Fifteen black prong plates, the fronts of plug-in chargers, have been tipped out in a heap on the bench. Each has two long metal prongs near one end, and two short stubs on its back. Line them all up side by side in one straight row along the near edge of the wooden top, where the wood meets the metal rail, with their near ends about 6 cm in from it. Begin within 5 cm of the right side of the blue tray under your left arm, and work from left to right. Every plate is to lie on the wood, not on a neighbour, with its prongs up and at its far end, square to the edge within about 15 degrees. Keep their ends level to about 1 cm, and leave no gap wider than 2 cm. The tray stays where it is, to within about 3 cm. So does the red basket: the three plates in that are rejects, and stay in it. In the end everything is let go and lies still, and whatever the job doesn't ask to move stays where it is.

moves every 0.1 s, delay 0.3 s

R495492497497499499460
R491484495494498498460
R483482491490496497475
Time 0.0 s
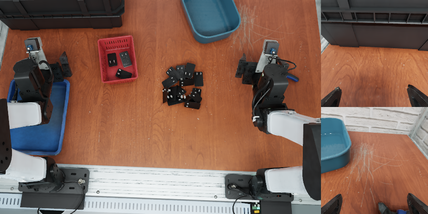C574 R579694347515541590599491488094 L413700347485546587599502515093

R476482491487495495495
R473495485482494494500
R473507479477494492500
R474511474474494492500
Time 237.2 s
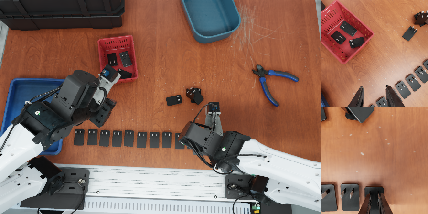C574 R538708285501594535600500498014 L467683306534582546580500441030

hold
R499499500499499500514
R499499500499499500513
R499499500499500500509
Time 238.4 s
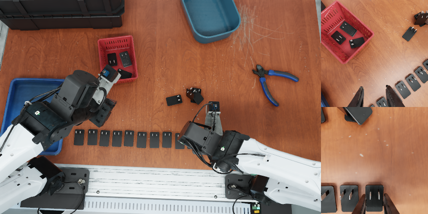C574 R538707285502593536600499497026 L467683306534582546580500441030

R494470508495498498500
R490486518492496495513
R487498523489493493513
R484507523488491493507
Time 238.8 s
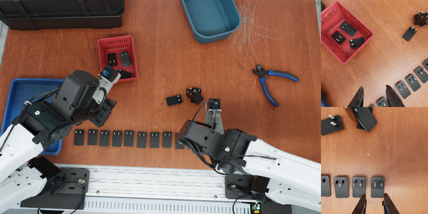C574 R536698286500593536600501498026 L467683306534582546580500441030

R481507522488489495500
R480506520489489497500
R480505520489490498500
R482505518490491498500
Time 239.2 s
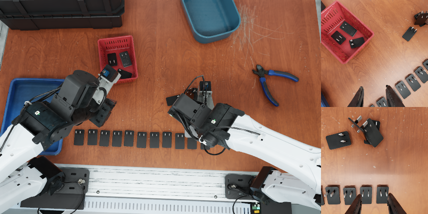C574 R531696295505596528600494500038 L467683306534582546580500441030

R484505516490491497500
R486505514490492497500
R487505513490492497500
R489506512490493498500
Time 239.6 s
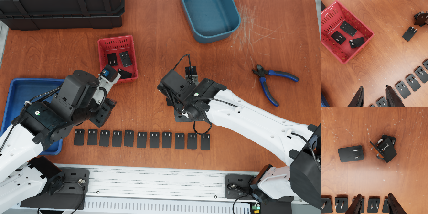C574 R525697304506598520599492508038 L467683306534582546580500441030

R491506509491494498500
R495505503492495498500
R496504502493495498500
R496504501493496498500
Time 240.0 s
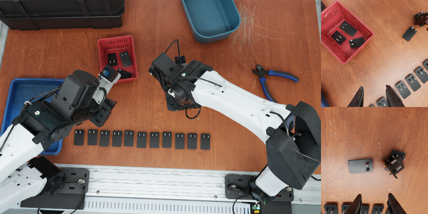C574 R520698311507599513599491514038 L467683306534582546580500441030

R496504503494497499500
R497505501494497499500
R498505500494497499500
R497504500494497499500
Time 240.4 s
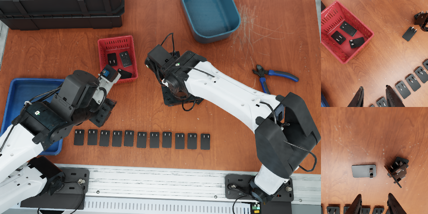C574 R518698314508599510598490518038 L467683306534582546580500441030

R496504501494498499500
R497505501494498499500
R499505499495498499500
R501505496496498499500
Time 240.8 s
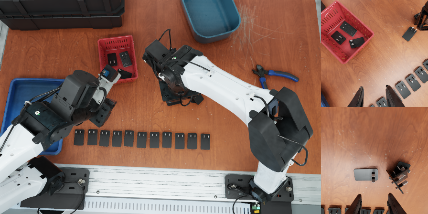C574 R516699316509599507597490520038 L467683306534582546580500441030

R501504495496499499500
R501504495496499499500
R500504495497499500500
R500504495497499500500
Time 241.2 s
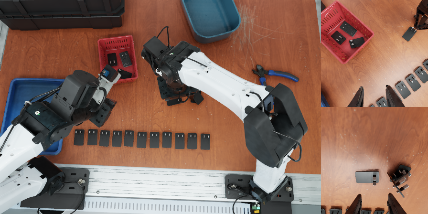C574 R516699317509599506597490521038 L467683306534582546580500441030

R500504496
R501503497
R501503497
R501501498
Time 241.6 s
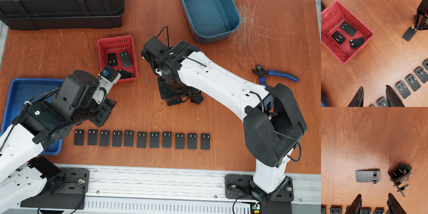C574 R515699316509599505597490522038 L467683306534582546580500441030

hold
hold
R502509500
R503517501
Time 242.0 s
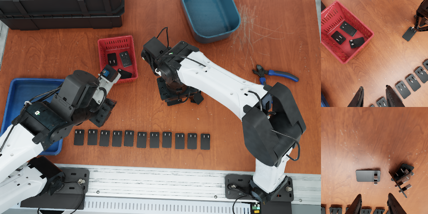C574 R515700316509600503597490523038 L467683306534582546580500441030

R503522501
R503523502
R500520503
R499516504
R498512505
R499510504
